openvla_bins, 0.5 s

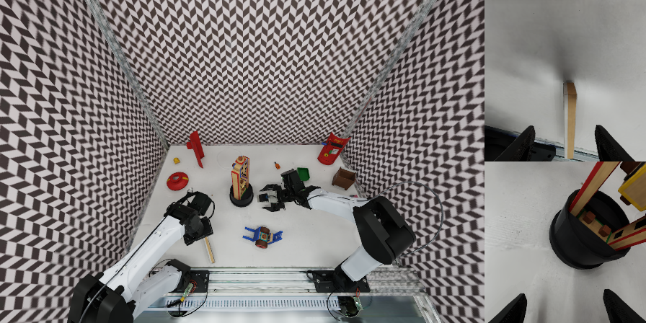R 102 180 794, -71 27 65, -11 -95 28, 76. L -170 305 689, 4 60 80, 91 -36 23, 59. Camera 797, -1 -63 -78

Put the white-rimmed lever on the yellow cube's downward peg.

128 128 128 128 128 128 213 128 135 134 128 130 128 163
